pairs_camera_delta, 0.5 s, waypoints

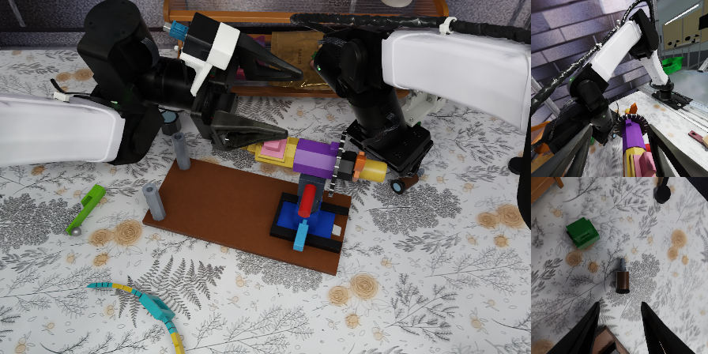R 204 -26 660, 43 42 80, 59 54 -60, 55. L 19 -84 481, 96 20 -18, -25 92 -30, 74. Camera 590, 1 -59 -81

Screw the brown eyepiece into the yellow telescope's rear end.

R: position x=+6 y=+7 z=+5 rotation rx=-0.6 ry=+2.1 rz=-1.9 grip=-1 | L: position x=-3 y=+23 z=+22 rotation rx=-2.1 ry=-0.7 rz=+0.8 grip=+1
